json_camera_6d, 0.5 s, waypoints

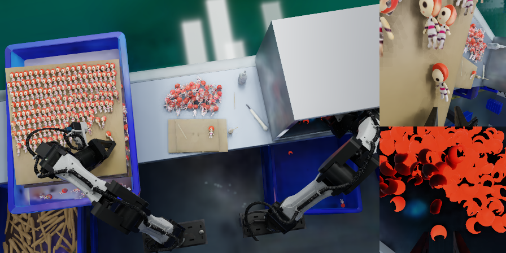R 478 -33 1432, -40 -22 89, 74 -65 17, 26. L -249 60 1295, 55 -33 77, 59 -49 -63, 18. Camera 1413, 0 -23 -97
{"right": {"position": [0.478, -0.033, 1.432], "rotation": [-0.546, -0.723, -0.423, 0.738, -0.654, 0.166], "gripper": 0.026}, "left": {"position": [-0.249, 0.060, 1.295], "rotation": [-0.588, -0.805, 0.077, 0.594, -0.494, -0.635], "gripper": 0.018}}

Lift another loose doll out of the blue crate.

{"right": {"position": [0.478, -0.034, 1.432], "rotation": [-0.546, -0.723, -0.423, 0.738, -0.654, 0.166], "gripper": 0.026}, "left": {"position": [-0.252, 0.055, 1.274], "rotation": [-0.585, -0.802, -0.120, 0.759, -0.489, -0.430], "gripper": 0.026}}
